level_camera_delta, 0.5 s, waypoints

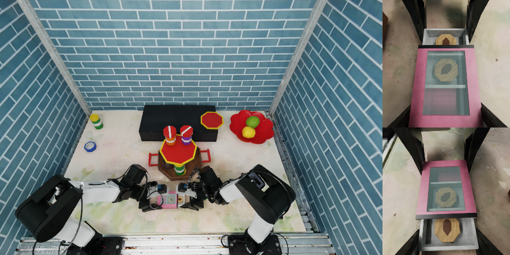R -27 872 303, -79 61 -1, 0 2 100, 62. L -130 871 300, 67 74 2, 5 -1 -100, 70. Camera 890, 1 77 64, 100 -1 0

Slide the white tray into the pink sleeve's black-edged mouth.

R500500504501501499488 L503500504502501499487
